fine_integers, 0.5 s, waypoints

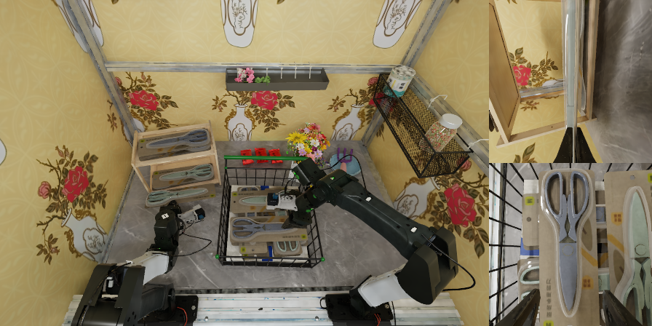R 231 -77 172, 1 48 -88, 100 -2 0, 62. L 326 320 103, 94 17 -31, -31 -3 -95, 3. Camera -127 57 884, 64 0 -77, -1 -100 0
23121,-7656,17184,-19621,-19208,-5053,6169,32555,32046,10312,-15172,13011,-9158,285

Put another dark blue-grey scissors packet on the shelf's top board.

23089,-8179,18190,-19250,-18945,-5343,6272,32986,31692,9589,-15373,12487,-9284,0
